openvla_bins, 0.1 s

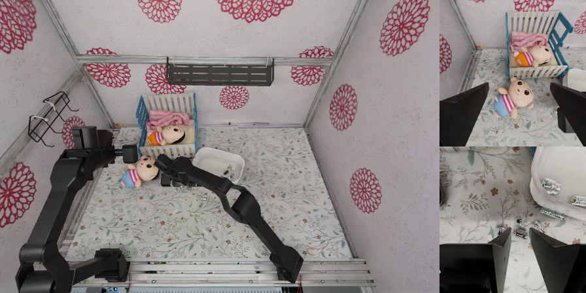R -149 159 932, 0 29 96, 100 0 0, 25. L -370 12 759, 1 -20 98, 100 -1 -1, 86. Camera 881, 0 -63 -77

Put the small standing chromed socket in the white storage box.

128 130 133 128 128 128 75 128 128 128 128 128 128 255
